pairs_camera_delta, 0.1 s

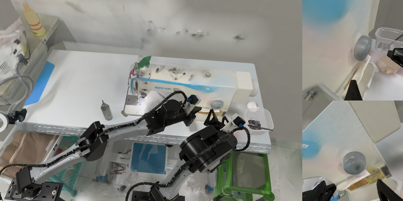R 290 65 982, 10 -80 59, 80 41 43, 79. L 217 39 1027, 88 -24 42, 44 74 -50, 0. Camera 931, 0 -56 -83

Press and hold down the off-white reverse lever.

R: position x=+0 y=+0 z=+0 grip=-1 | L: position x=-2 y=+14 z=+29 rotation rx=-0.8 ry=-1.6 rz=+0.6
